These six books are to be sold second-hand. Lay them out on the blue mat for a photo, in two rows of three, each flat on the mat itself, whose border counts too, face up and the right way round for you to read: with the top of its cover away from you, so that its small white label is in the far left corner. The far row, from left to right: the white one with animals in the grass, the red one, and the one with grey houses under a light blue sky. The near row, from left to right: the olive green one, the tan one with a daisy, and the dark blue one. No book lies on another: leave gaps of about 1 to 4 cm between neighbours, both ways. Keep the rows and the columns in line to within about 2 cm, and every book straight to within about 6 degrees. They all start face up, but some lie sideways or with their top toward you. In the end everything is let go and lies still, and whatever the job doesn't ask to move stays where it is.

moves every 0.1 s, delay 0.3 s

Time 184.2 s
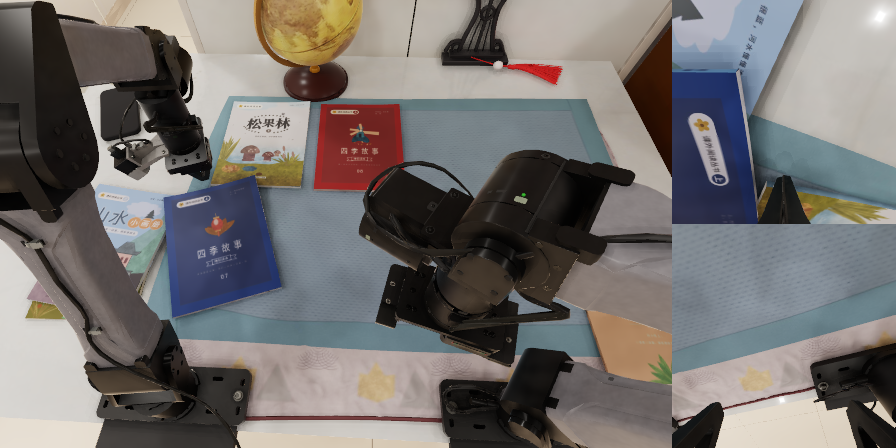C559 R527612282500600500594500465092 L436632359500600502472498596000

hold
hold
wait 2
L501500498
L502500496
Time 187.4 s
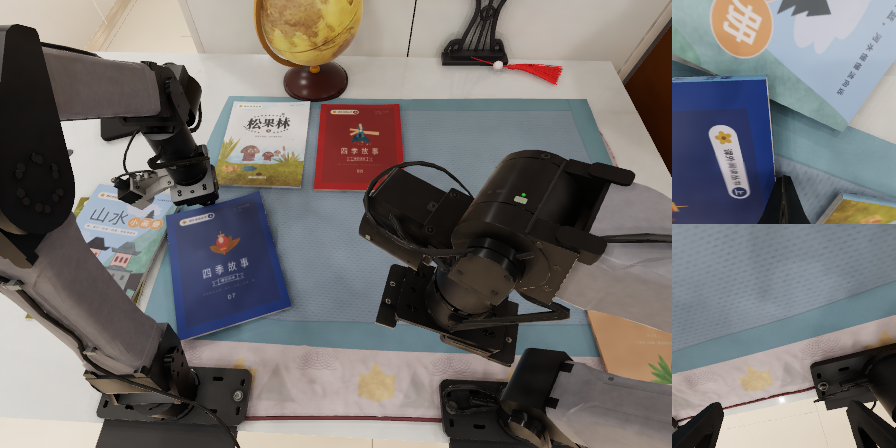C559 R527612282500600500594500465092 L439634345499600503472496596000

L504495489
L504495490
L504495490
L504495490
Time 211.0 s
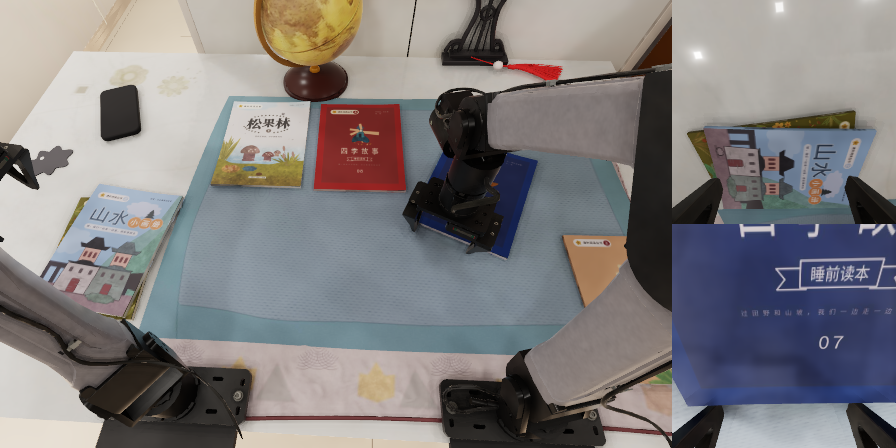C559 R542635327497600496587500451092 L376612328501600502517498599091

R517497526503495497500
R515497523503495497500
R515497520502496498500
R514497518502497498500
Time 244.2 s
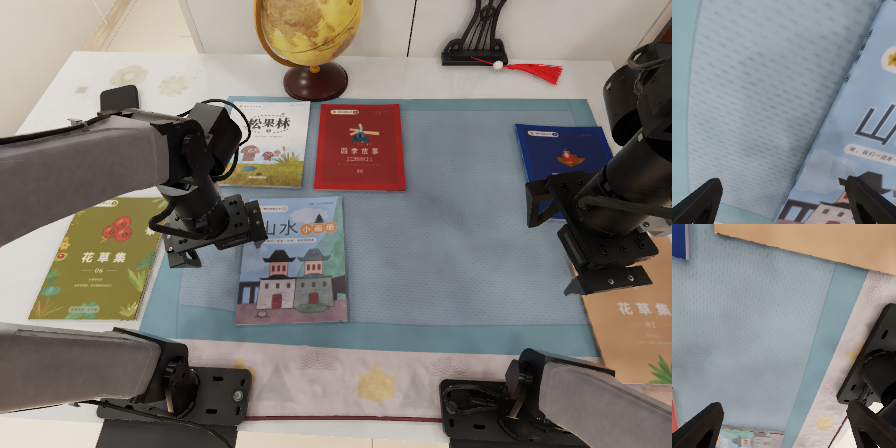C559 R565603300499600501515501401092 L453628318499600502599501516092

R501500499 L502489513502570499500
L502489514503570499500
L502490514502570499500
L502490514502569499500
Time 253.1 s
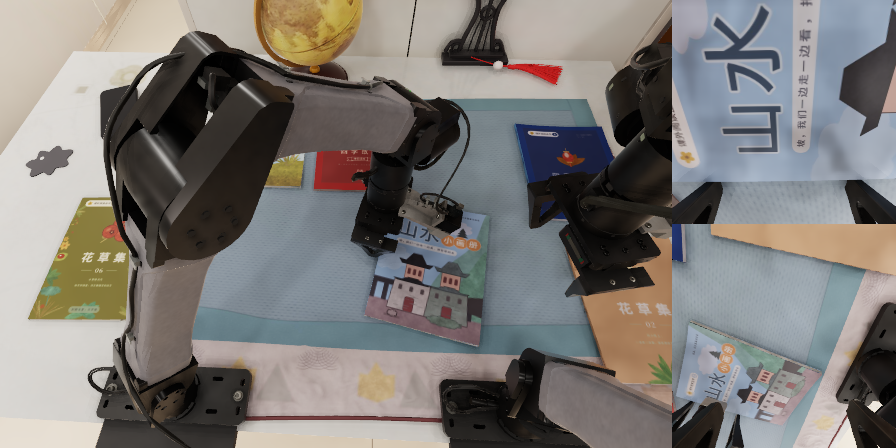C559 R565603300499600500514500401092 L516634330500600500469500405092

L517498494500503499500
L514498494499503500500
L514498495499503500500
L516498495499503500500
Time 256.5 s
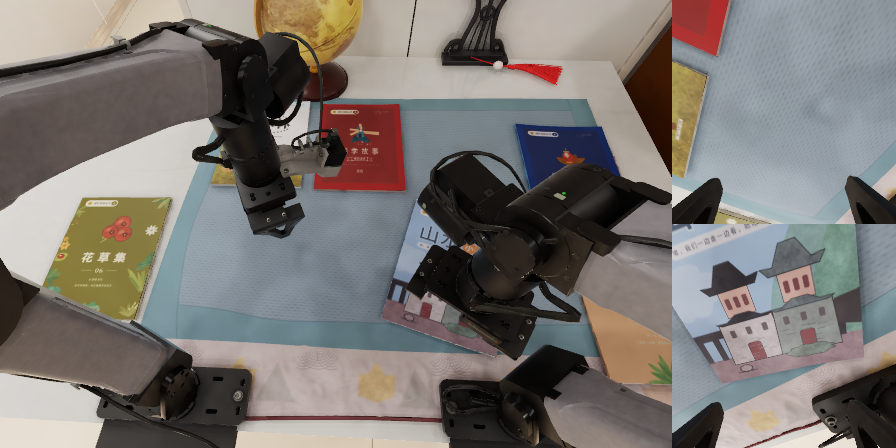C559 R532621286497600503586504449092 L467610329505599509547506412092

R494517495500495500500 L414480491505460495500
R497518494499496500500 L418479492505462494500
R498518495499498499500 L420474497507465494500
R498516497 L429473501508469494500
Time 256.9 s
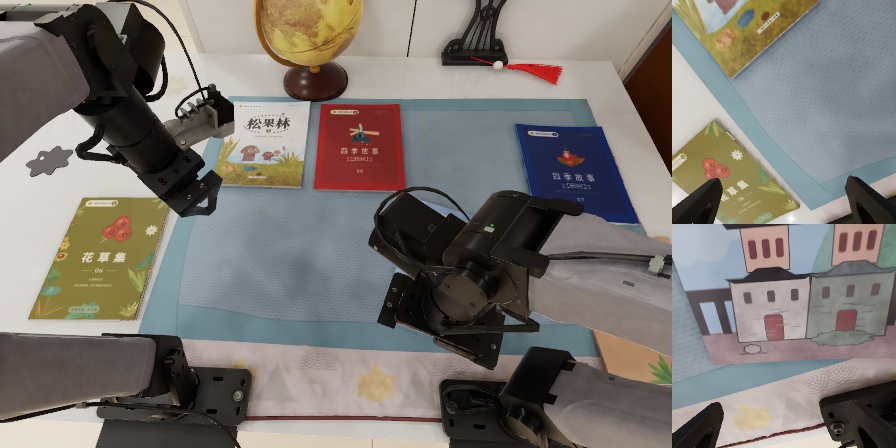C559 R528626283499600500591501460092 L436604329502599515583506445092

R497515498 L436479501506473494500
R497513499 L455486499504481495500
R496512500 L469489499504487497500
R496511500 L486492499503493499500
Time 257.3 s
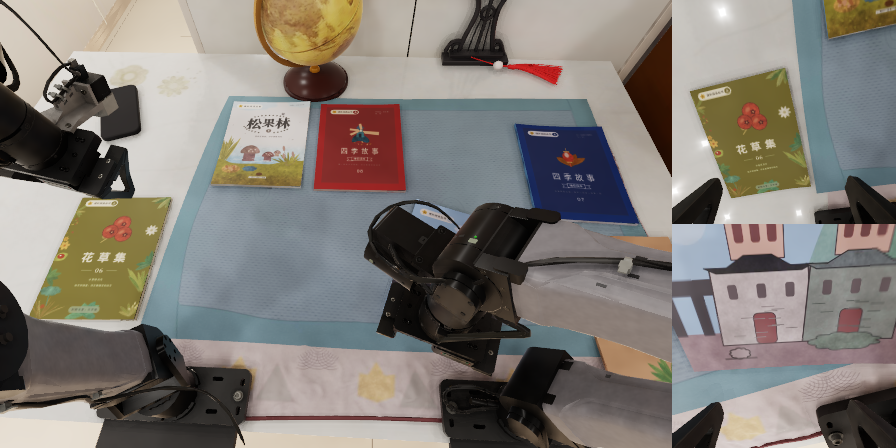C559 R529629282501600498592498460092 L410596329502598521598502482092

R496510500 L493494499503496500500
R497509499 L495496499502498501500
R497508499 L494496499502498501500
R498507498 L494496499502498502500
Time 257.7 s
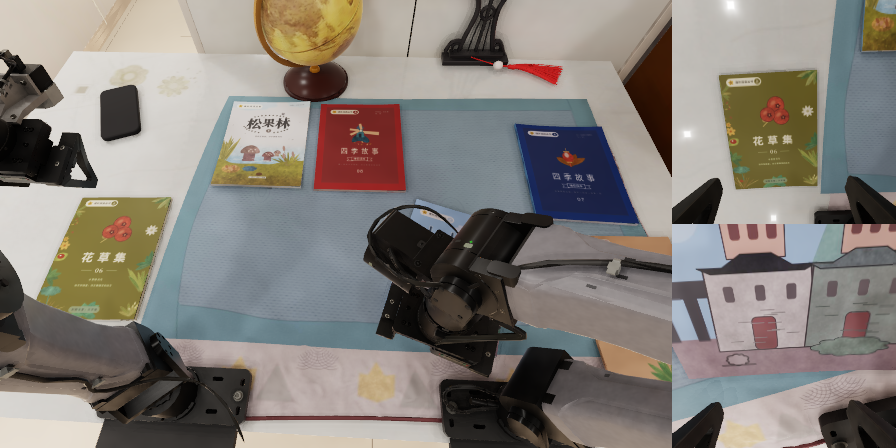C559 R528631282501600498592499460092 L404595329504597523600498492092

R498506498 L494496500502498502500
R498506498 L495496500502498502500
R498505499 L496496500502499502500
R498503500 L496497501
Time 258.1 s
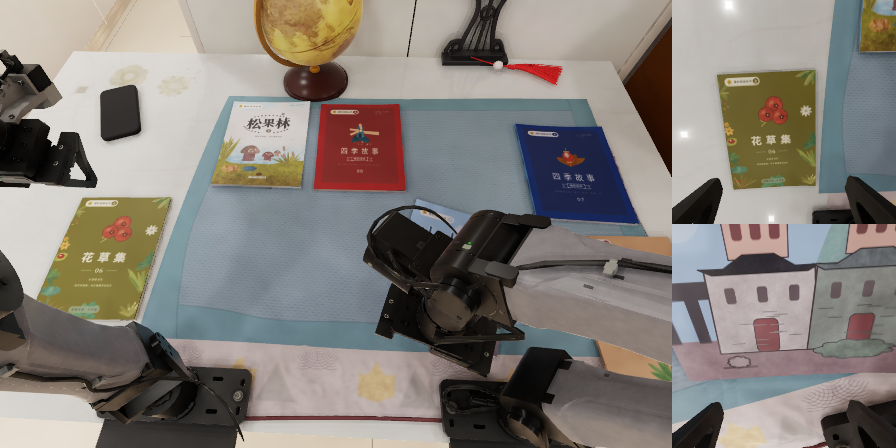C559 R528632282500600499592499460092 L404595329505597523600497493092

L497497501
L498497502
L498497502
L499497501
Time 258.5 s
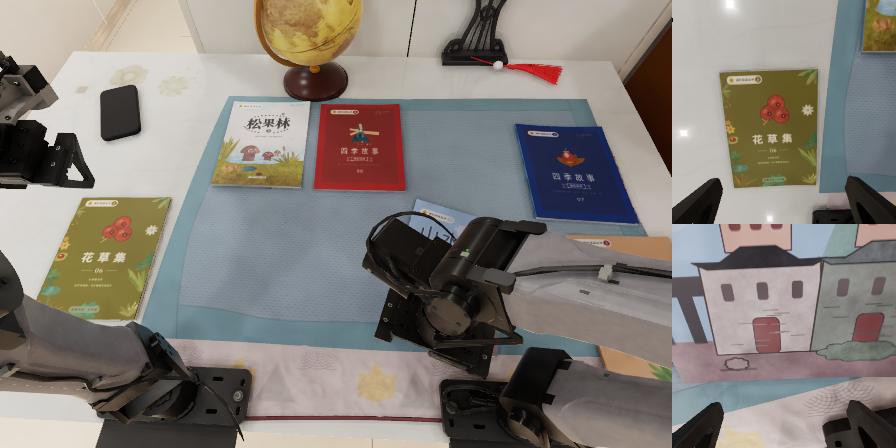C559 R528633282500600499592500461092 L403595328504597523600497494092

L499497500
L499498500
hold
hold
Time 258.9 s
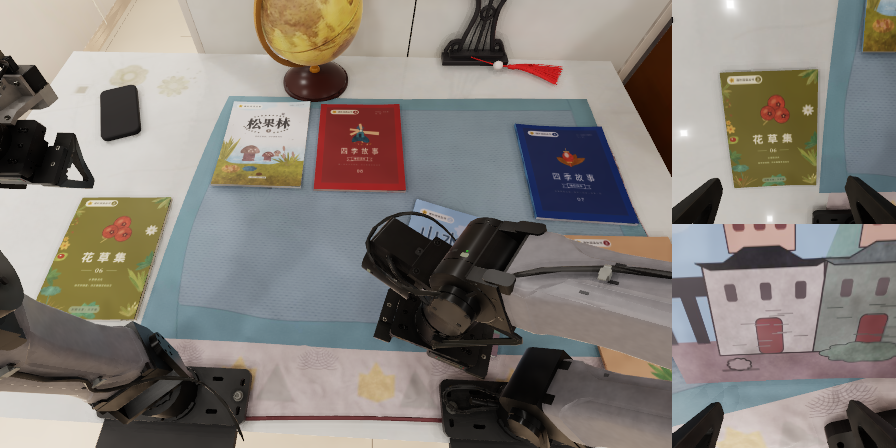C559 R527633282499600499592500461092 L403594328504597524600497494092

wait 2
R501503500
R501505500
R500505500
R499502501
R498500502
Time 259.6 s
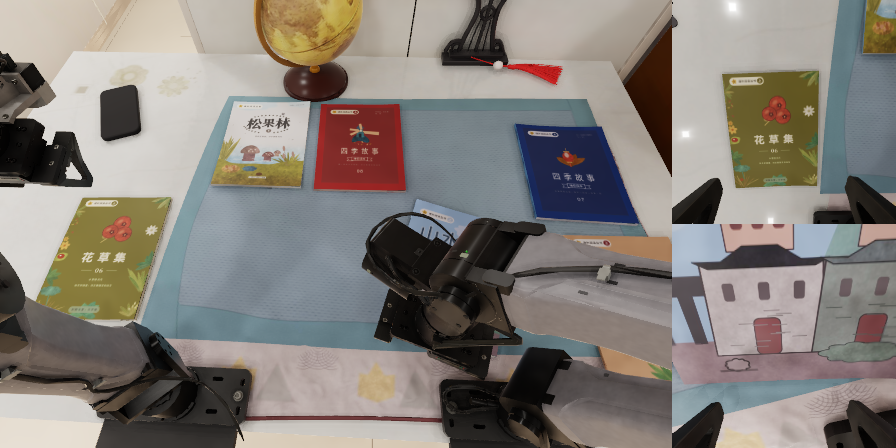C559 R528634282500600499592499461092 L403594328503597525600498494092

R498500502
R498500502
R498500502
hold
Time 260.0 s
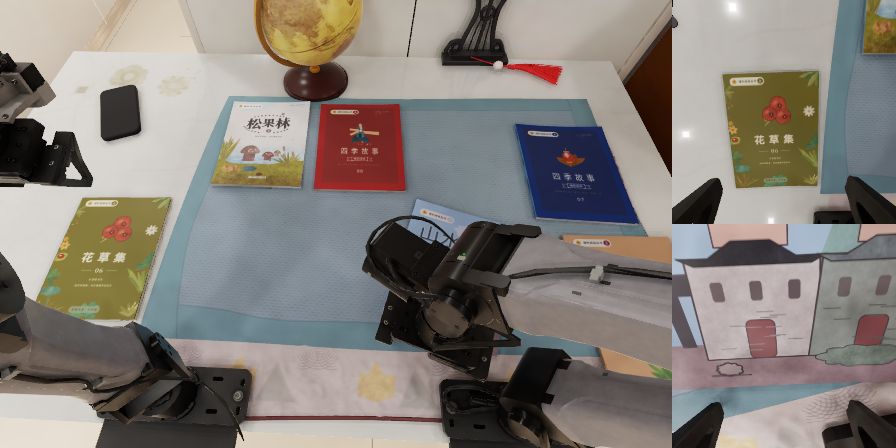C559 R528634282501600499592499461092 L403594328503597525600498494092

hold
R501500503501499501500
R502500505
R502499507
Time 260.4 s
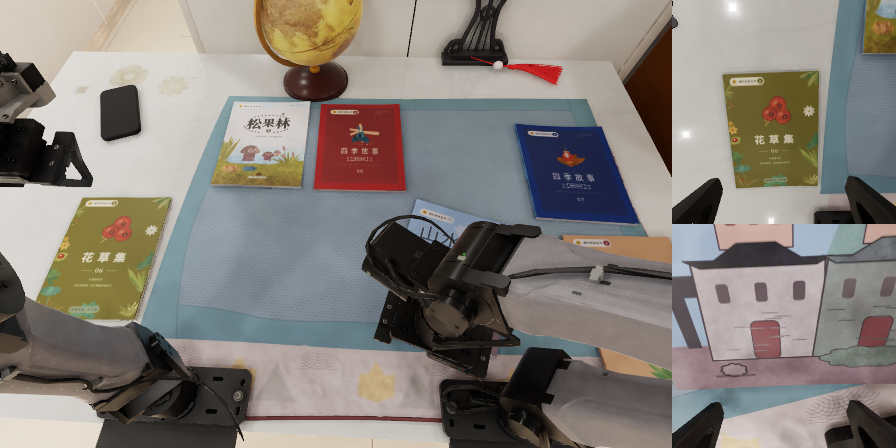C559 R528634282500600499592500461092 L403594328503597525600498494092

R503499509
R503499510501499501500
R503499511
R503499511502497501500
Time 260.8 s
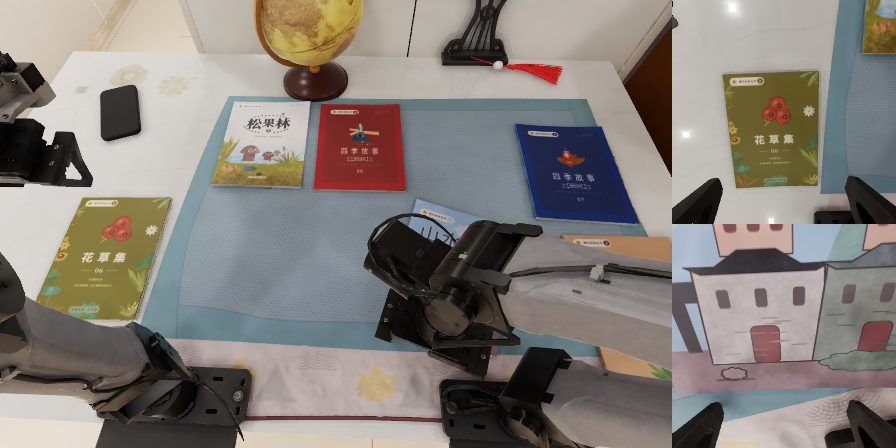C559 R528635283500600499592500461092 L403594328503597525600498494092

R504498513502497501500
R506498517502497501500
R507498520502496501500
R507498523502495500500
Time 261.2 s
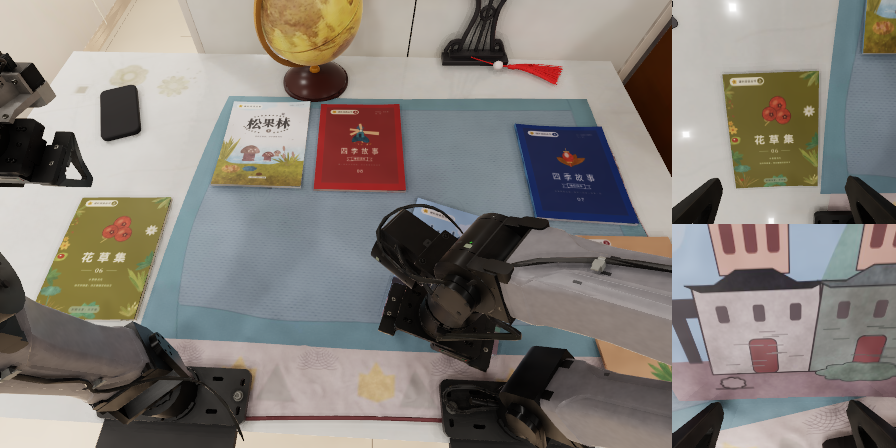C559 R529635285499600500592501461092 L403594328503597525600498494092

R506497526503494500500
R506496529504493500500
R508496531504494500500
R509496532505494499500
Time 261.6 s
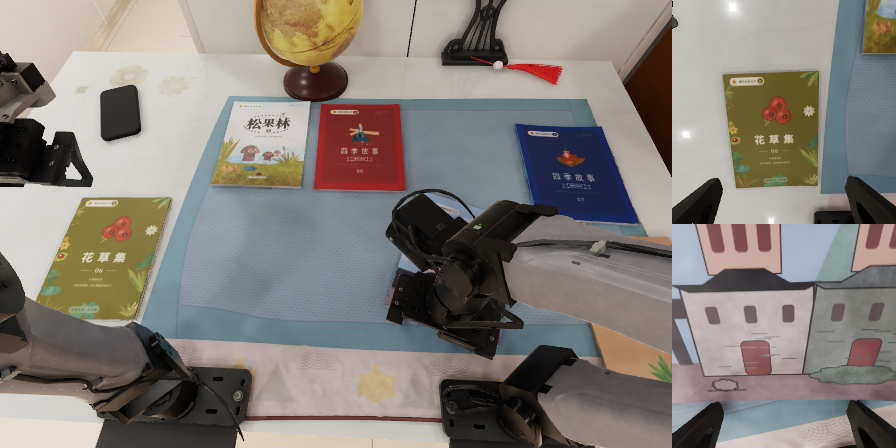C559 R532635289499600497592500461092 L403594328503597525600498494092

R509496534505494499500
R508496533505493499500
R508496534506494499500
R508496534506494499500
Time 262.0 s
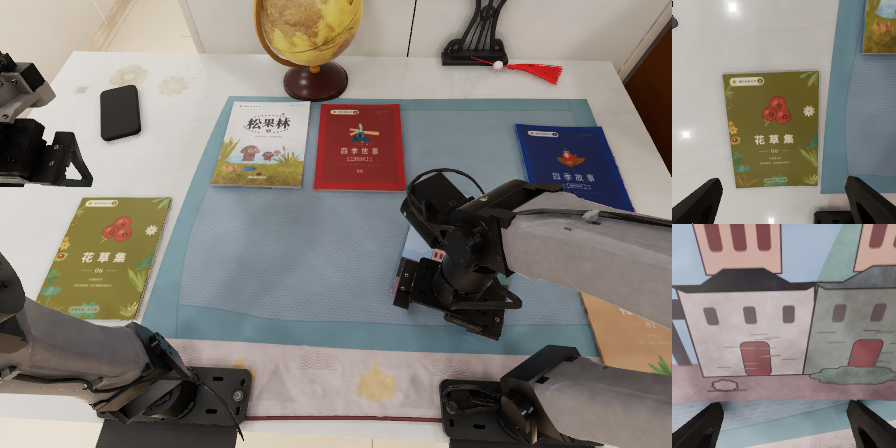C559 R535635293498600496593500463092 L403594328503597525600498494092

R508496534506494499500
R508496535506494499500
R508496535506495499500
R508496535506495499500
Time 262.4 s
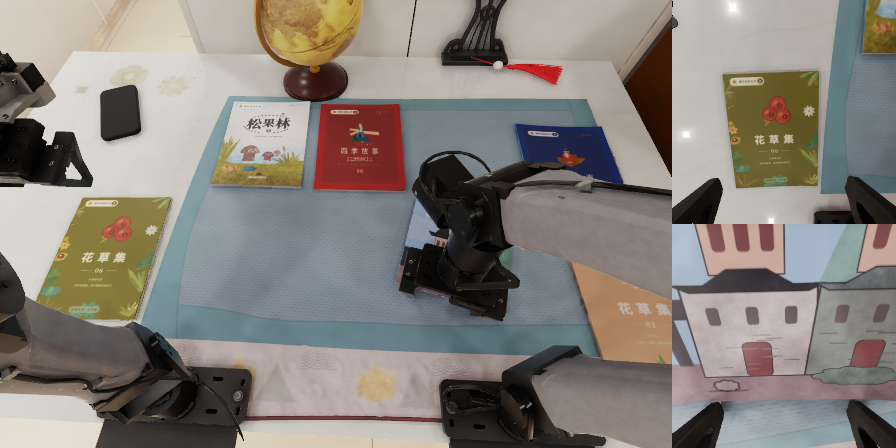C559 R537635300498600495594500467092 L403594328503597525600498494092

R508496535506495499500
R508496535506495499500
R508496536506495499500
R508496536506495499500
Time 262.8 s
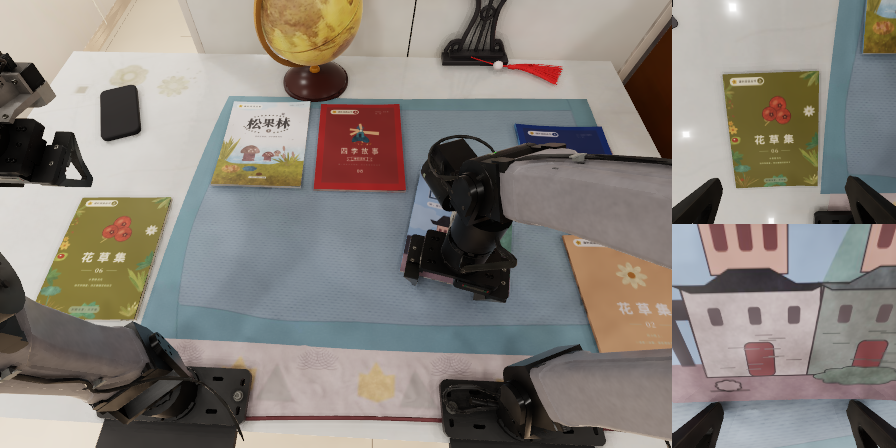C559 R540635305499600494595500470092 L403594328503597525600498494092

R509496536506495499500
R509497536506495499500
R509497537506495499500
R509497537506495499500
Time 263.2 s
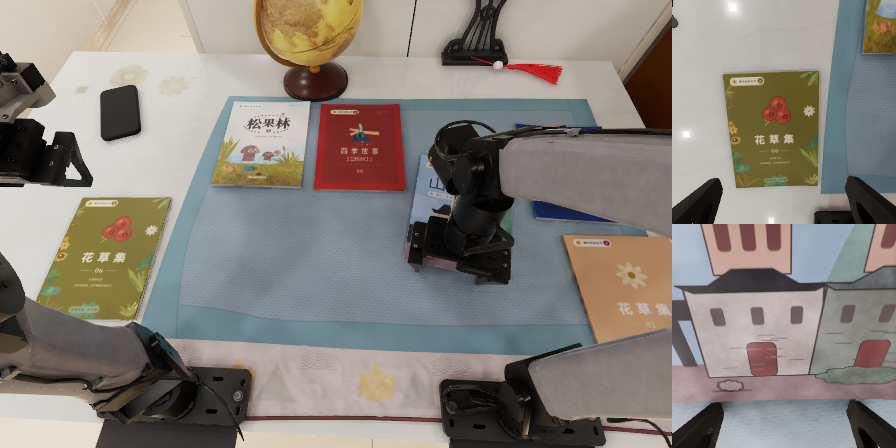C559 R542635311499600494596499473092 L403594328503597525600498494092

R510496537506495499500
R510496537506495499500
R510496538505495499500
R510496538505495499500
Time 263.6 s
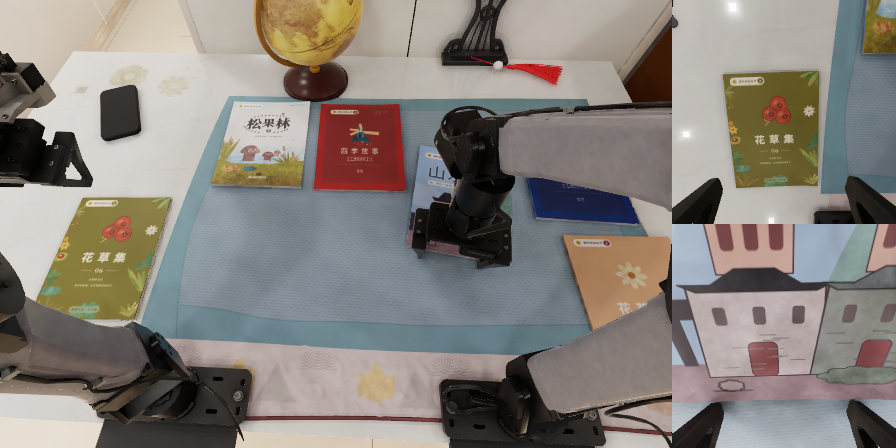C559 R544635318499600494597499476092 L403594328503597525600498494092

R510497537505495500500
R510497536505494500500
R510497536504494500500
R510496537504494500500
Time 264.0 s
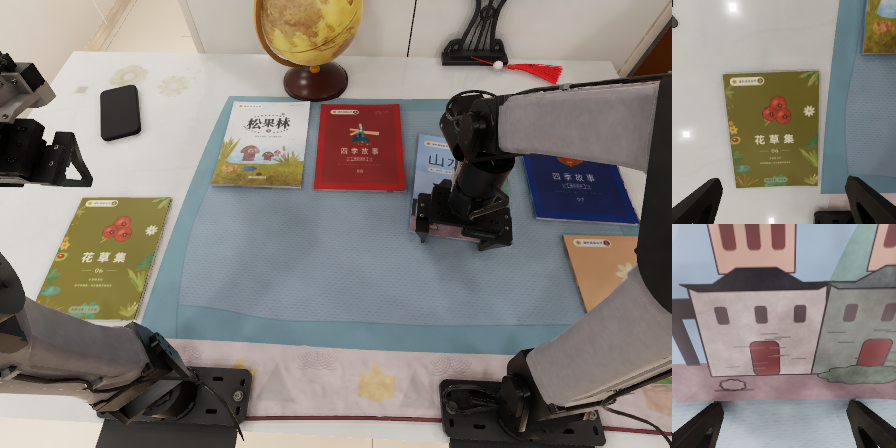C559 R546635326500600495598499479092 L403594328503597525600498494092

R510496536504494500500
R510496534504494500500
R509497530503494500500
R507496526503495500500
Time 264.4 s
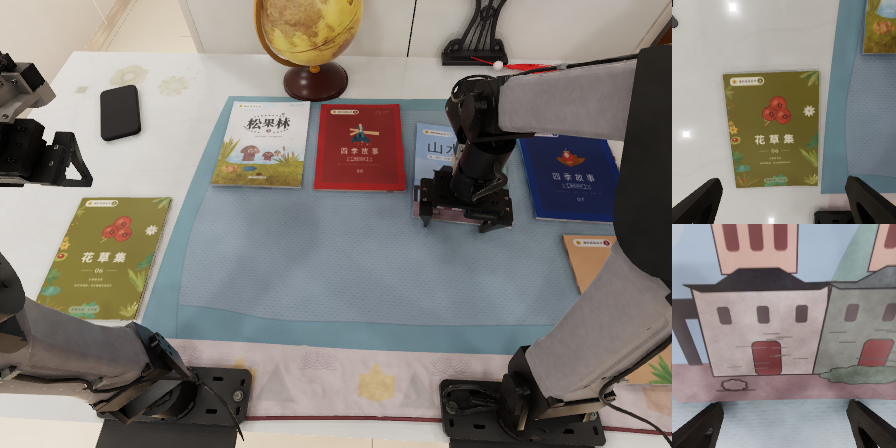C559 R548635333499600496598500483092 L403594328503597525600498494092

R507496522502496500500
R506497519502496500500
R507497518501497500500
R506497516501497500500
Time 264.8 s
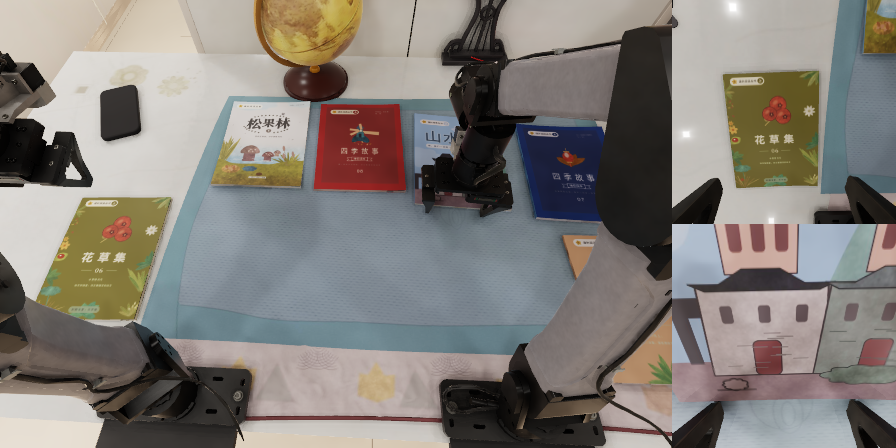C559 R549635341499600498599500487092 L403594328503597525600498494092

R506496514
R506496513
R506497513500497500500
R506497512
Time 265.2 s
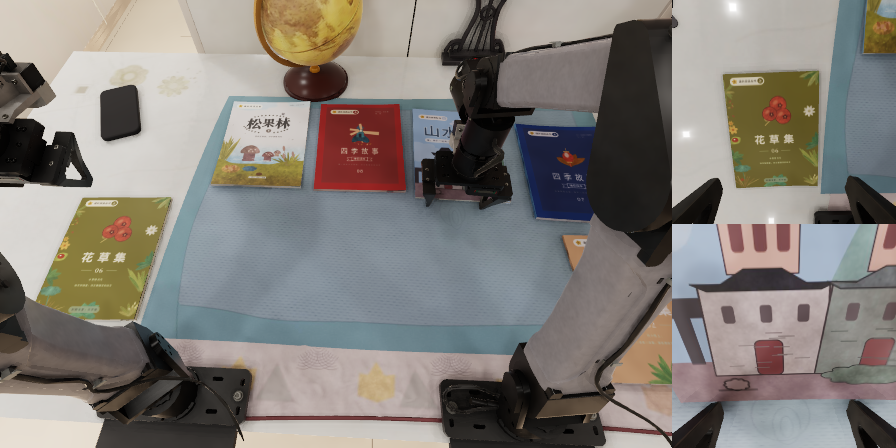C559 R550635344500600499599500488092 L403594328503597525600498494092

R505497509
R505497506
R505497505
R505497505
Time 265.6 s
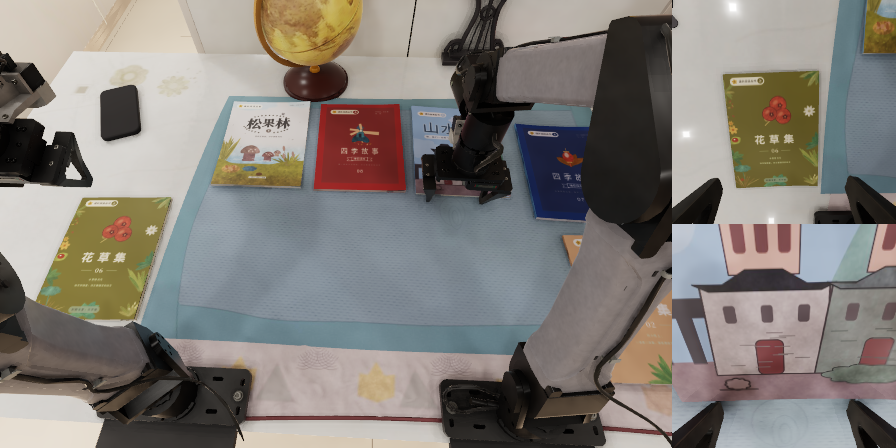C559 R550635346500600499599500490092 L403594328503597525600498494092

R505497505
R504498504
R502499501
hold
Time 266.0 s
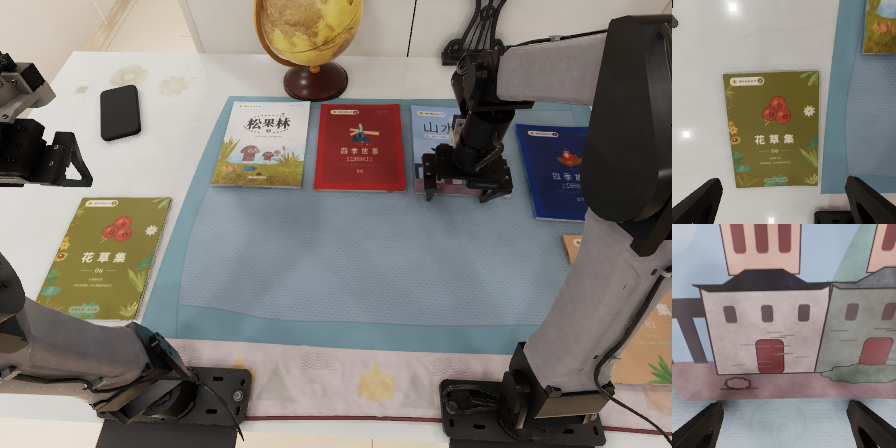C559 R551635347500600499600500490092 L403594328503597525600498494092

hold
hold
R500495497
R500489495
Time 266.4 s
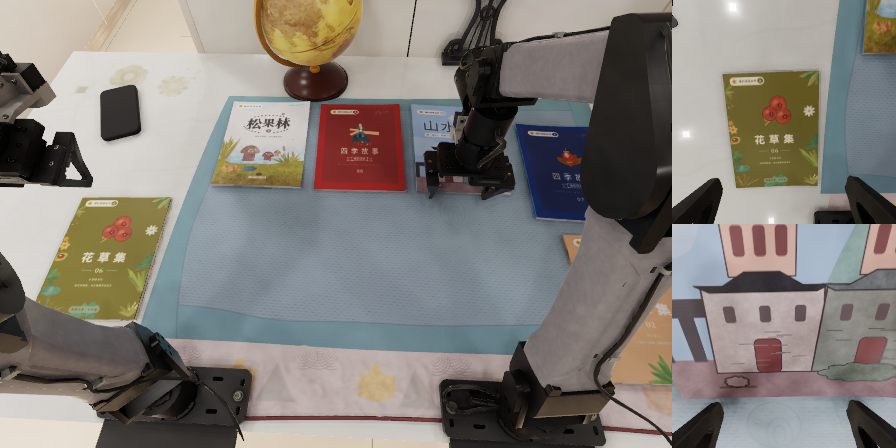C559 R552635348500600500600500491092 L403594328503597525600498494092

R502477492500502500500
R505465489500503500500
R518458483501510500500
R530454477503517500500
R547464465504526500500
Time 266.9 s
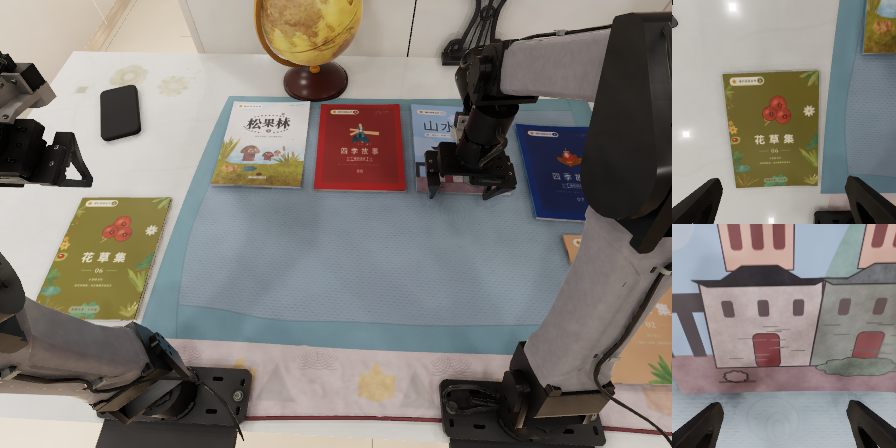C559 R552633347500600498600500491092 L403594328503597525600498494092

R558477454503534500500
R564491444502538500500
R565497444503540500500
R565497448505540499500
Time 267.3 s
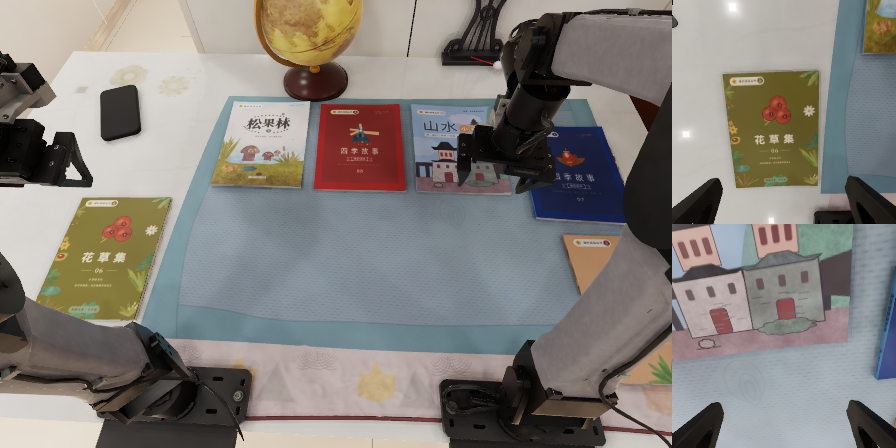C559 R567621340500600502595501469092 L403594328503597525600498494092

R566496454507540497500
R567496458508540496500
R568497460507540495500
R569497461506539495500
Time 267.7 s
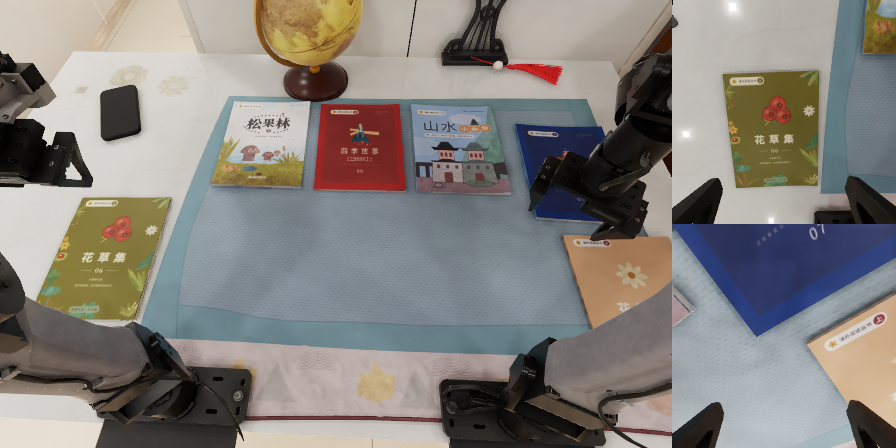C559 R591621320500600501573501431092 L403594328503597525600498494092

R570497462505539495500
R572498466504538496500
R572500468504537497500
R559506474502531498500
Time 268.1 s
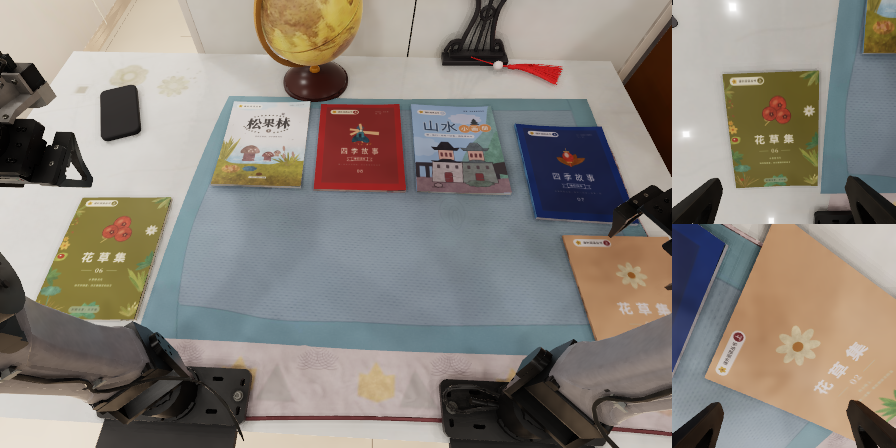C559 R613621303503600503536501407092 L403594328503597525600498494092

R546510480501526499500
R528516491500517501500
R517520497500511502500
R510521501500507502500
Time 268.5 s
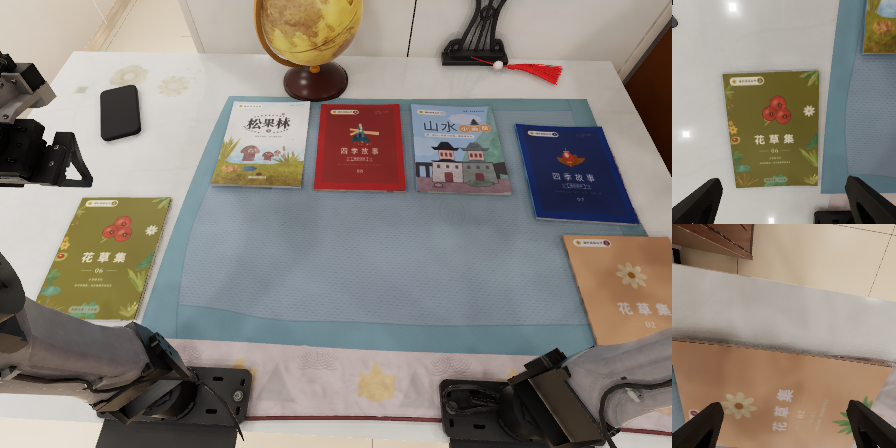C559 R632622293504600502505502400092 L403594328503597525600498494092

R508520503500505501500
R508515505501504498500
R508511505501503497500
R508507505502503496500
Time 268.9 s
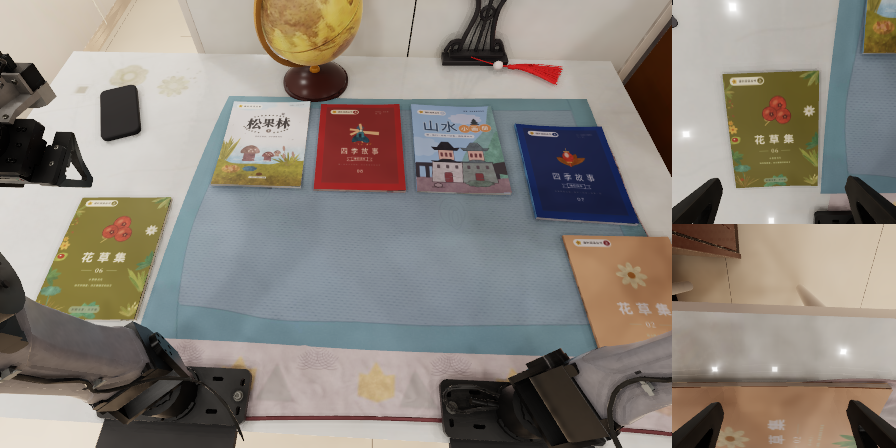C559 R635630290496600499496499400092 L403594328503597525600498494092

R506507504501503497500
R504506503501503497500
R503505503501503498500
R502504502501503498500
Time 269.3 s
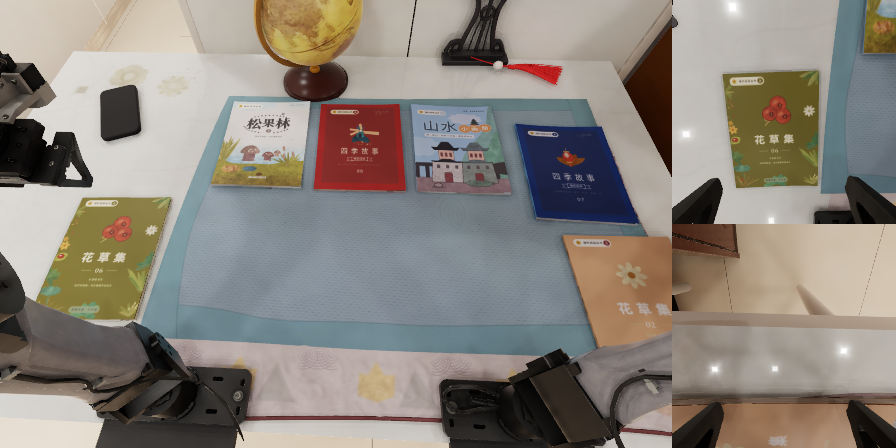C559 R637632290497600499496499400092 L403594328503597525600498494092

R501504502501503498500
R501504502501503498500
R500504502501503499500
R499503501
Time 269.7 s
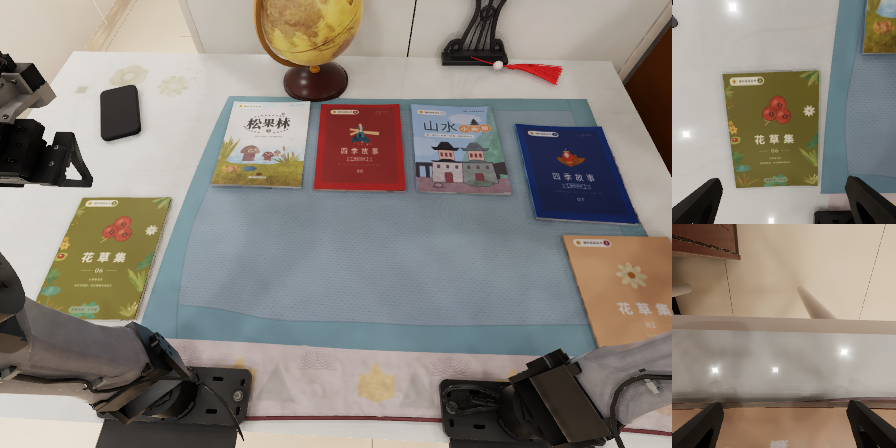C559 R637632291498600499496499400092 L403594328503597525600498494092

hold
hold
hold
hold
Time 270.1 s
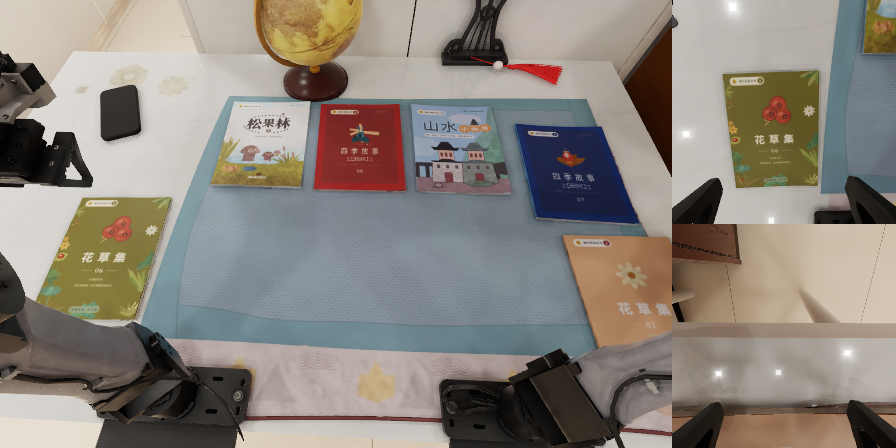C559 R638633291499600500493500400092 L403594328503597525600498494092

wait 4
R499502501
R499505501
R500504501
R501503501
R501502501
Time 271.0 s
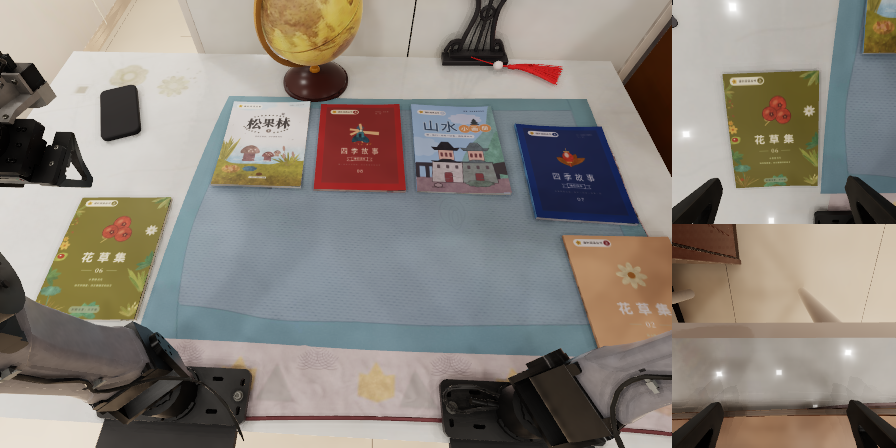C559 R637634291499600500492500400092 L403594328503597525600498494092

R501502501
hold
hold
R498501501500499499500
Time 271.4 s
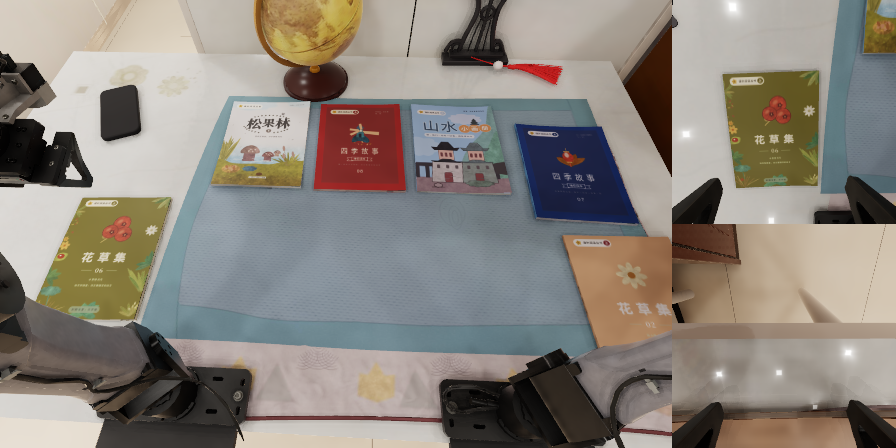C559 R637634291499600500492500400092 L403594328503597525600498494092

R496501501500499498500
R493501501
R494497501
R495493502501501497500
R492493502501501497500
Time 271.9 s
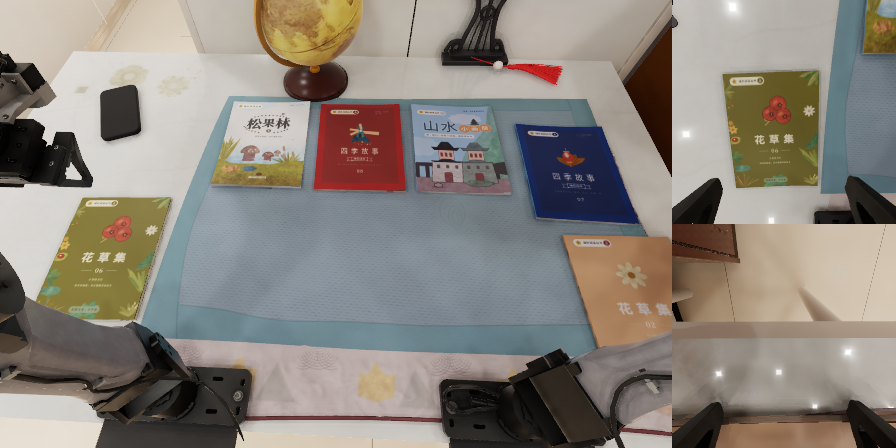C559 R636637290498600500492499400092 L403594328503597525600498494092

R488494502
R485494502
R483494501500502500500
R481494501
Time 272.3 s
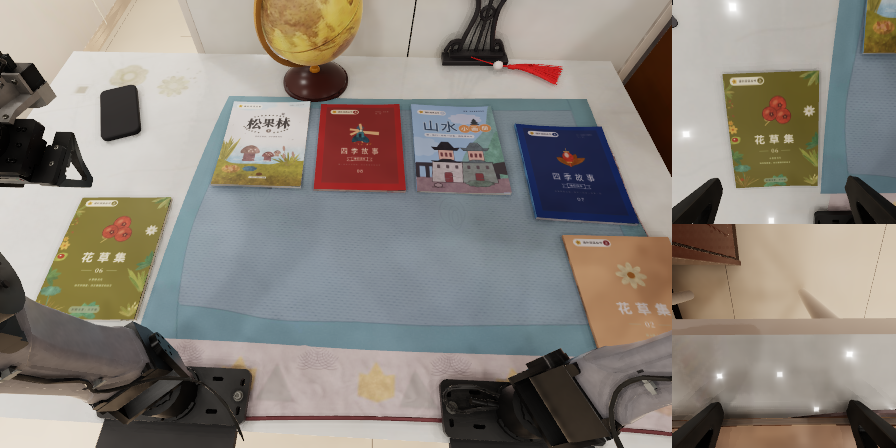C559 R635637290501600500492501400092 L403594328503597525600498494092

R479494501500502501500
R477494501500502501500
R474494501500503503500
R469495500500503505500
